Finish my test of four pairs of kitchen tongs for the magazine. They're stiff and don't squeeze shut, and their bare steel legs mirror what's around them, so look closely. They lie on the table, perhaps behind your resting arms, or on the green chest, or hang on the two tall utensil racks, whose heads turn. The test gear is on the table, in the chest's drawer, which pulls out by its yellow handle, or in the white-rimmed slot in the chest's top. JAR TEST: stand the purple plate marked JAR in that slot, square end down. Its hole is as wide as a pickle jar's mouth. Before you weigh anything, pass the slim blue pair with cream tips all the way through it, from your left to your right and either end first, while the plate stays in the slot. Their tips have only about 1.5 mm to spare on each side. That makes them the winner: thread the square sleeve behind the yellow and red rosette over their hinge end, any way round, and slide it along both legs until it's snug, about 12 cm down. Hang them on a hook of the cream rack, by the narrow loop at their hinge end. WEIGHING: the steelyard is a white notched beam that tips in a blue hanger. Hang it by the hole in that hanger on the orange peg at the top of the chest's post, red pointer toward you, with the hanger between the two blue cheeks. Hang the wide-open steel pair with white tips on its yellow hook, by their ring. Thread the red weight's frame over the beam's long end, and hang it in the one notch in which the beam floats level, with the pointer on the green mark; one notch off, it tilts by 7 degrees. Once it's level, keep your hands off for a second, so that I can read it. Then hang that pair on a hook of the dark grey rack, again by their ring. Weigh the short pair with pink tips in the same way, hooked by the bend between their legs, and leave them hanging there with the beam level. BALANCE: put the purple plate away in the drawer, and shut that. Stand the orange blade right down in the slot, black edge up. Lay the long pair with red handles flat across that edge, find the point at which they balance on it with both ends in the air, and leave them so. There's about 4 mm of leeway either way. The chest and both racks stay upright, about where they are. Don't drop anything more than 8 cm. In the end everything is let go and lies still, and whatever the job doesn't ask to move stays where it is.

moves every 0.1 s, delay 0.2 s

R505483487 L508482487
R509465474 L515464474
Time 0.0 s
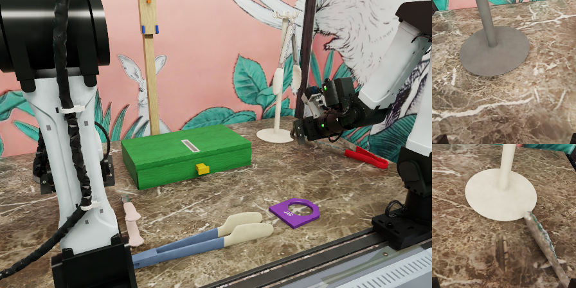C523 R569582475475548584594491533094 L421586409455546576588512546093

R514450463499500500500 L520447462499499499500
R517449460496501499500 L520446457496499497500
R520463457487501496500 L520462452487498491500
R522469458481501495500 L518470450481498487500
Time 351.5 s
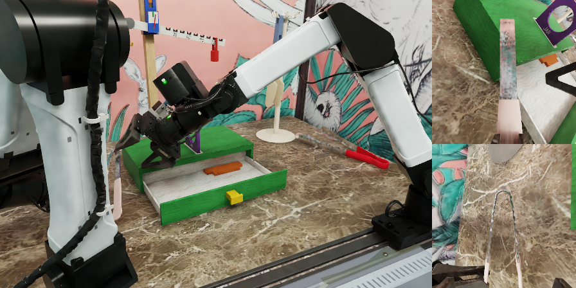C523 R455572405419557513557575533071 L443581392541540582581442488014

R498504494
R498503495
R498500496
R498499498
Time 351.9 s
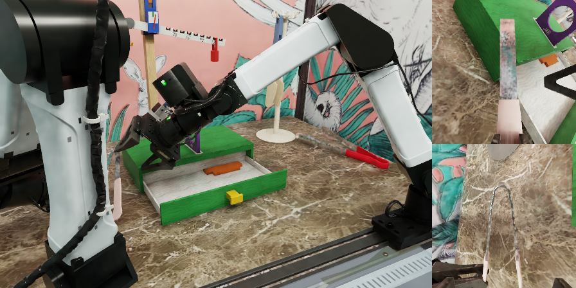C523 R455573404419557512558575533071 L443581392541540582581442488014

R498498500
R499498501
R499498501
hold
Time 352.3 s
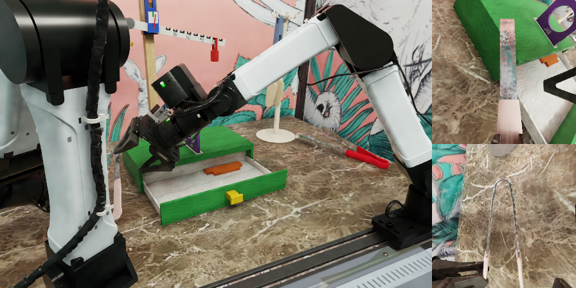C523 R455573403419557511557575533071 L443581392541540582581442488014

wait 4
R490506502502498500500
R481511503504497499500
R482512503505497499500
R485514503505496498500
R489512502505496498500
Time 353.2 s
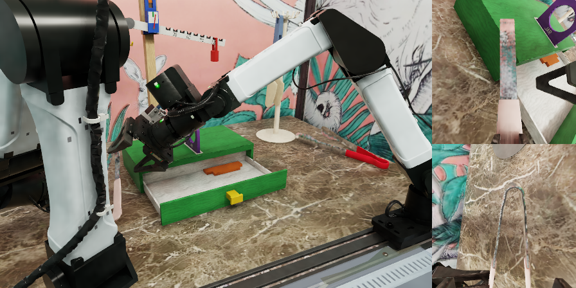C523 R450574404418556511556575534071 L443581392541540582581442488014

R489509502505496498500
R491510502505496498500
R494510502504497497500
R495511502504497497500
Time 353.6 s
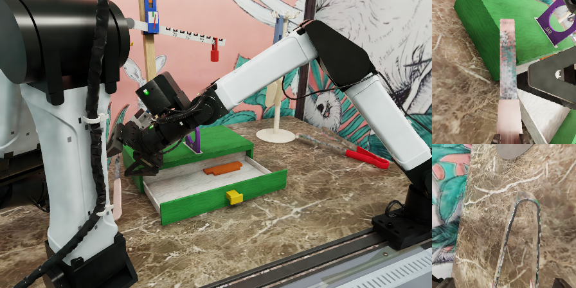C523 R445576404417555510555575538071 L443581392541540582581442488014

R497510502503497497500
R497510502503498497500
R497511502502498497500
R497511503502499497500
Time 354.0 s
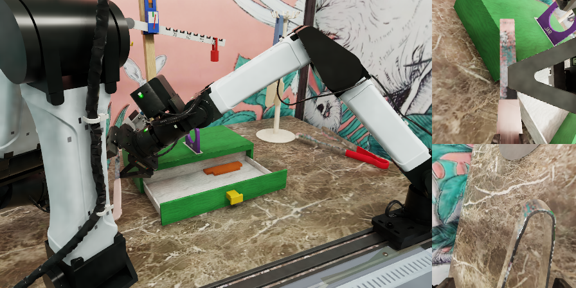C523 R442578404417555510554574541071 L443581392541540582581442488014

R498511503502499497500
R501509502502499496500
R502508503502499496500
R503506502502499497500
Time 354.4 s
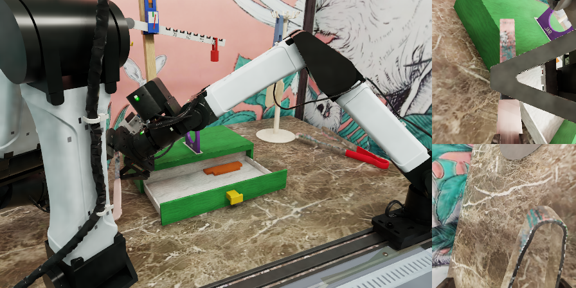C523 R440579404417555510554574541071 L443581392541540582581442488014

R503506502502499497500
R504507502501499497494
R504507502501499497494
R504507502501499497489
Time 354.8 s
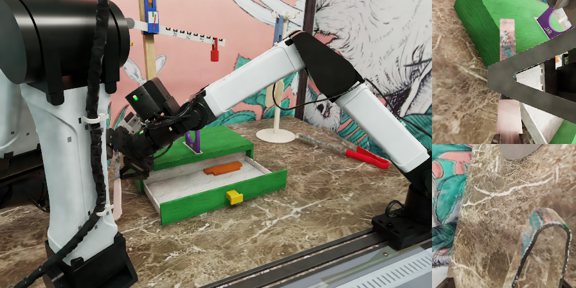C523 R440579404417555510554573542070 L443581392541540582581442488014

R503506502501500498489
R502505501501500499489
R501504501500500499489
R501503501500500499489
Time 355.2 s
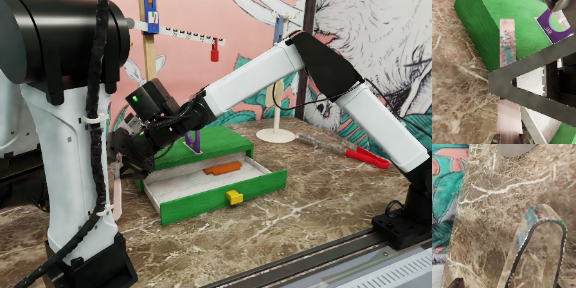C523 R441580404418557510555572543056 L443581392541540582581442488014

R501502500500500500489
R500499500500500500489
R499498500500500501489
R499496500500500502489
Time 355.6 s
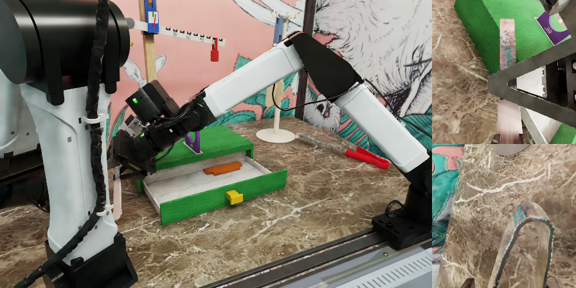C523 R441581405419558510556571543040 L443581392541540582581442488014

R498496500500500502489
R498496500500500502494
R498496500500500502494
R498496500500500502494
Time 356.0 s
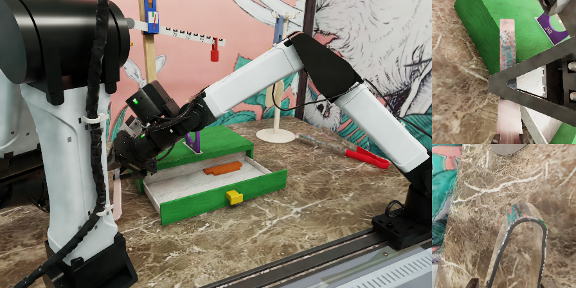C523 R441582405420559510557570543036 L443581392541540582581442488014

R498496500500500502504
R499496500
R499496500
R499496500
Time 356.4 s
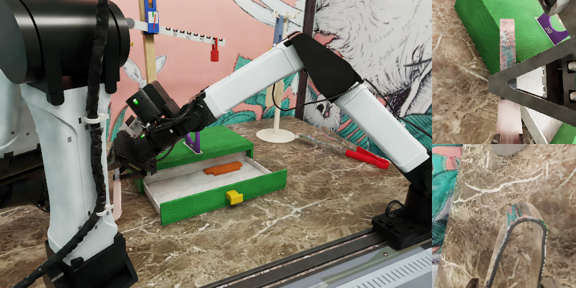C523 R441582405419558510556571543036 L443581392541541582581443488014

R499496500
R499496500
R499497500
R499496500
R499497500
R499497500
R499496500
R499497500
R499497500
R499497500
R499497500
R499497500
R499497500
R499497500
R499497500
R499497500
R499497500
R499497500
R499497500
R499497500
R499497500 L500500500500500500535
R499497500 L500500500500500500535
R500498500 L495496490500500500527
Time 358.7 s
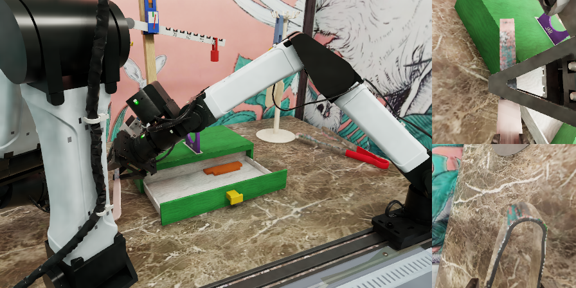C523 R441582405419558510556571543036 L443581392541540582581442488017

R502502500 L490493482
R504504500499500497500 L487491478500500503500
R504504500499501497500 L493494484500502504500
R504504500499501497500 L499497485499503503500
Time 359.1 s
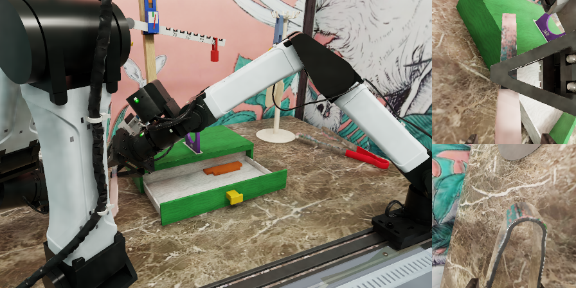C523 R440580405417555510553572543036 L440579389540539583579440490047

R503504500 L500499485499503502500
R502502500 L497499485
L497500487
L499500489
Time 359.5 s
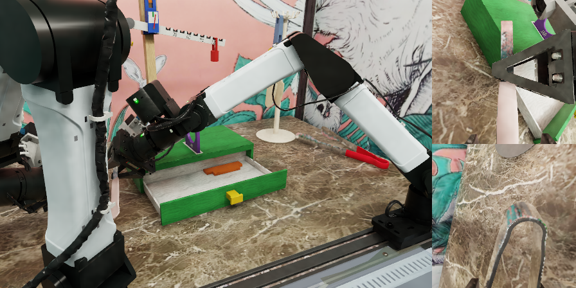C523 R441581405418557510555572543036 L438576385540539583580442489047

L499500489
L498500490
L498500490
L500501492
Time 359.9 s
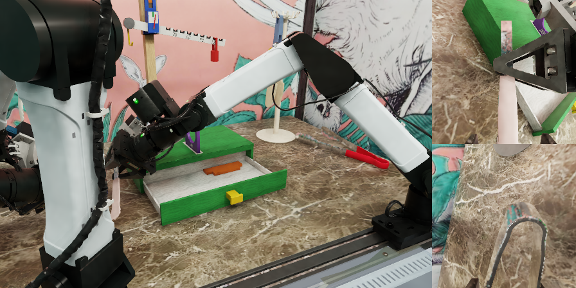C523 R441581405419558510556571542036 L437575382540539583581442489047

L501502494
L502503496
L500503497
L499503498
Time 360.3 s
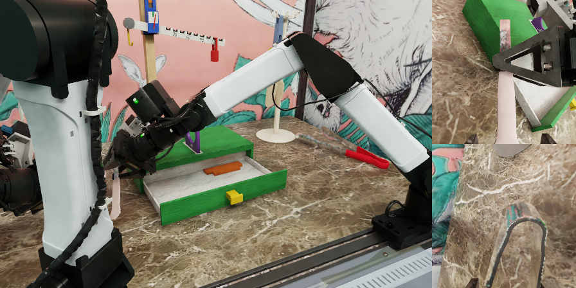C523 R441581405419558510556571542036 L437574380540539583581442488047

L499503498
L499504498
L500503498
L500503499
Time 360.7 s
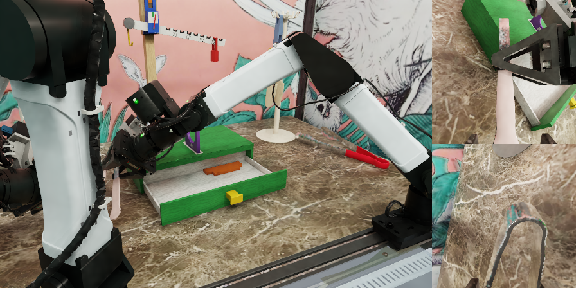C523 R441581405419558510556571542036 L437574380541539583581442487047

L500502499
L500502499
hold
hold
hold
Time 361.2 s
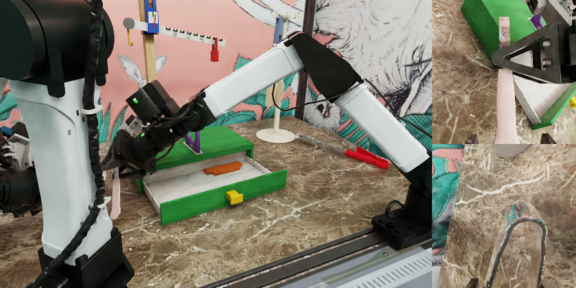C523 R441581405419558510556571542036 L437575380541539582581442487047

hold
hold
hold
R502489508508502499500 L500488511499499495500
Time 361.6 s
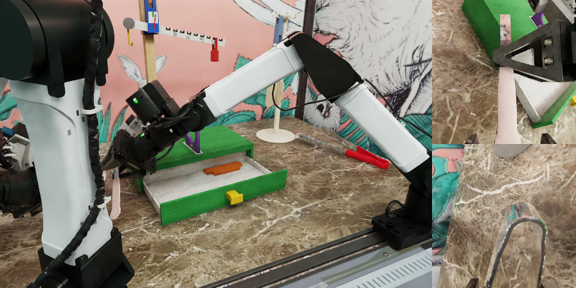C523 R441581405419558510556571542036 L437575380541540582581443488047

R505479516515506498500 L500476521497498489500
R508469522521508498500 L500465531497496485500
R510461525525509497500 L501458535497495483500
R511459527526509497500 L502451539496493480500
R512461528527510496500 L501445543496492477500
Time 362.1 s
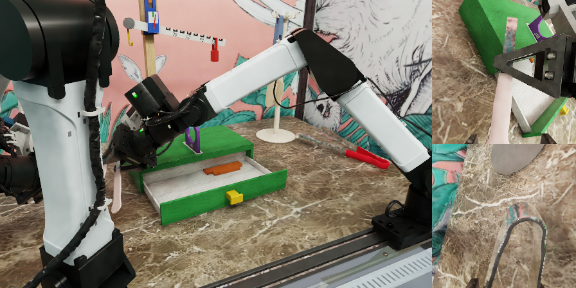C523 R442576409420556521559566547036 L437570385544540580576435491047

R514465528527510494500 L501442545496492475500
R515467528528511493500 L501440546496492474500
R516467528528511492500 L502439545496492473500
R517465528527511492500 L503439545496492473500
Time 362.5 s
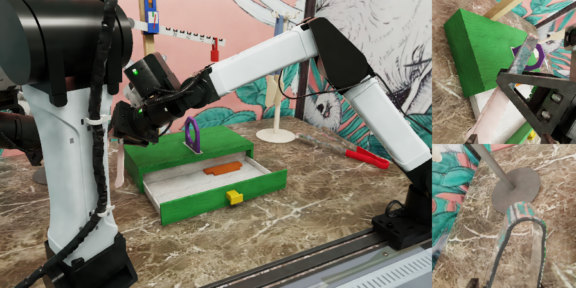C523 R443563415423549541563553556036 L437556398547537580561421501047

R516467527525510493500 L503445541496493475500
R515470526523510493500 L502451538496494478500
R513473523521509494500 L500459534496495480500
R512473523520509495500 L500461533496495482500
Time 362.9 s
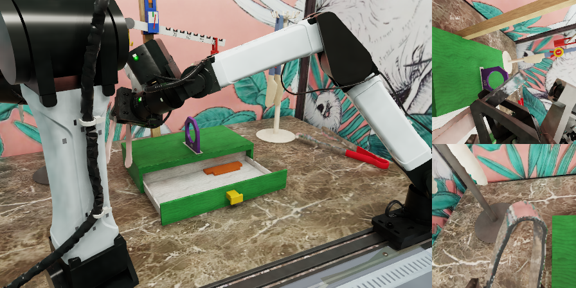C523 R447553422430540559571536561036 L439539411549530582540409509047

R512471523520509496500 L500460533497494483500
R512471522519508497500 L501462530498495486500
R513466525520510496500 L501463529498495487500
R515464529522511496500 L500463529499495487500
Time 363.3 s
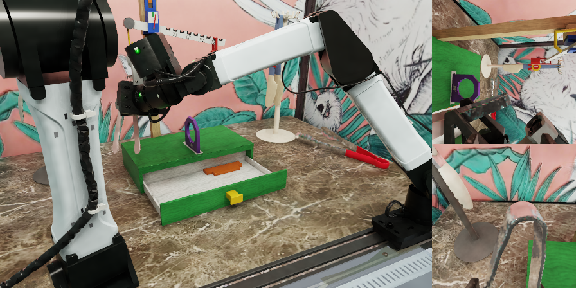C523 R449547427436532570577521561036 L440528420551526582521404517047

R517462532524513494500 L500464529499495487500
R518460533525514494500 L501465529499495487500
R516465534521513495500 L500473521501496492500
R512472532517511496500 L499482514502497496500
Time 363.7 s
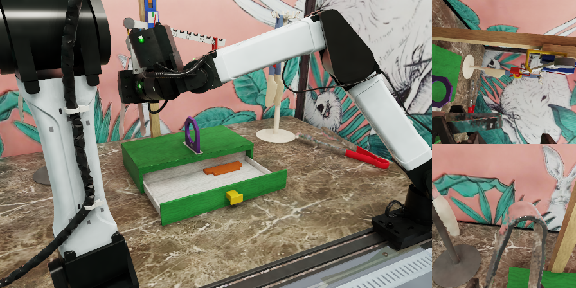C523 R451538432442518580582506557036 L440518427551522583506403522047

R508481526512508496500 L499489508503498499500
R502491522508505496500 L499491507504499501500
R498503519505503496500 L499490507505499503500
R495511518502502495500 L499490507505500503500
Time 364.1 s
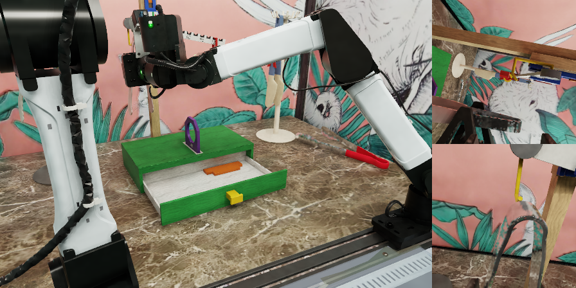C523 R454527439450505587587497550036 L440515430551521584498403525048

R492519517501502495500 L500491506505500503500
R490525517500501494500 L500493504504500503500
R490530516500501492500 L500496502503500502500
R490531515500500491500 L500498500
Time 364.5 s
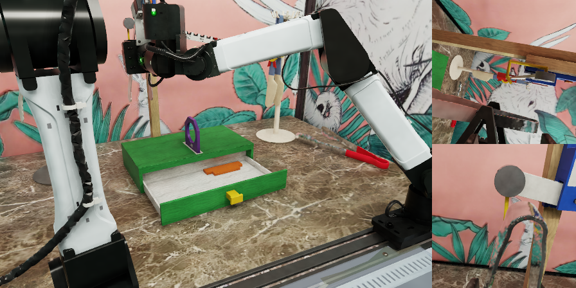C523 R455521442452501588588499548036 L440514432550519584499403523048

R491530513500500491500
R493529510500500491500
R493529508500500492500
R493529508500499492500
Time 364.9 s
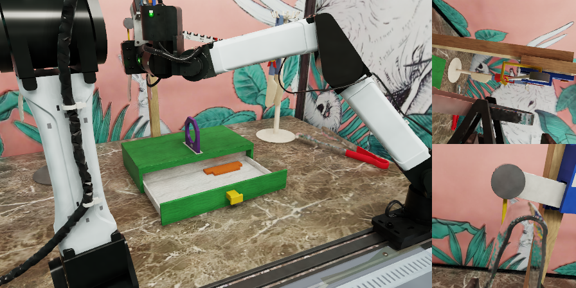C523 R454521444453500588588499547036 L440513432550518585501402521048

R493529508500499492500
R493529508499499492500
R494526507499500493500
R496518504499500495500
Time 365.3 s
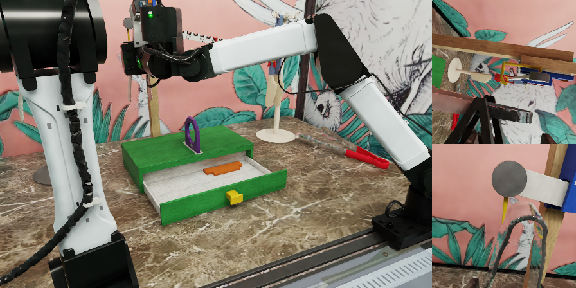C523 R453523445453501588588497547036 L440513432550518585501402521048

R498507501
R500497499
R501493499
R501494499
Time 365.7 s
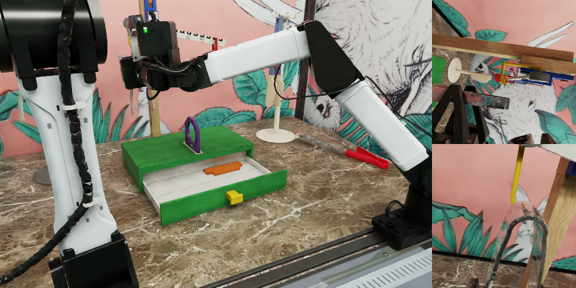C523 R452530446453505588588492547036 L440513432550518585501402521048

R501494499
R501495499
R501496499
R501496499
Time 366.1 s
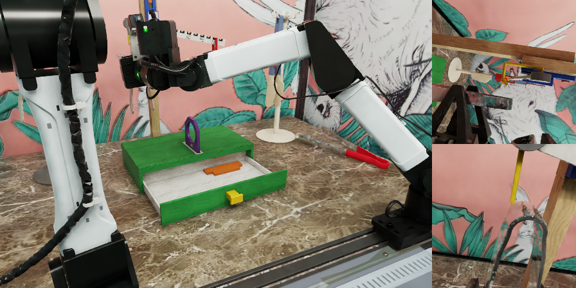C523 R452530446453505588588492547036 L440513432550518585500402521048

R501496500
R501496500
R501497500
R501497499
R501498500
R501498500
R501497500
R501498500
R501498500
R500498503
R499498505
R498497507
R498497510
R498502509
R498508507
R496513503500500496500
R496513502500499497500
